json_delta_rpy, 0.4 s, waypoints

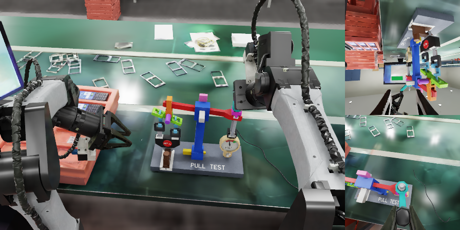R 340 -163 291, 73 13 -67, 17 -99 0, 18. L 274 128 190, 22 -79 -57, 97 26 2, 36. Camera -262 -45 730, 76 8 -64, 10 -99 0

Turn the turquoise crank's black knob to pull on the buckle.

{"right": {"position": {"x": 12.2, "y": -9.8, "z": 5.4}, "rotation": {"roll": -0.5, "pitch": -1.7, "yaw": 0.8}, "grip": 0.00}, "left": {"position": {"x": -0.2, "y": -0.1, "z": -0.2}}}
